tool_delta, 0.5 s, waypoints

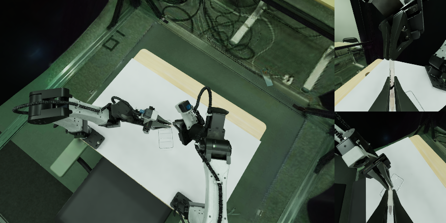R 35 751 186, -64 61 46, 73 29 62, 9. L 4 798 190, 97 -1 -25, -25 -2 -97, 9. Camera 996, 0 96 29, 100 0 0

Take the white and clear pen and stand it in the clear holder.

R502498500500501498493 L506501500499502501533
